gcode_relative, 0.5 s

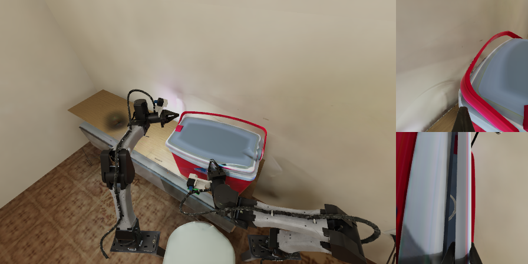R 245 -33 296, 98 19 -3, 2 2 100, 15. L 525 149 308, 25 -97 -6, -97 -25 -2, 0. Camera -100 -1 871, 67 4 -74, 4 -100 -2

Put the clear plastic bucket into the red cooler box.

T1 G91 G1 X3.6 Y-3.1 Z-5.7 A-0.1 B0.2 C-0.4 S0.0
T2 G91 G1 X1.1 Y-2.4 Z-4.5 A0.0 B0.4 C-0.3 S0.0
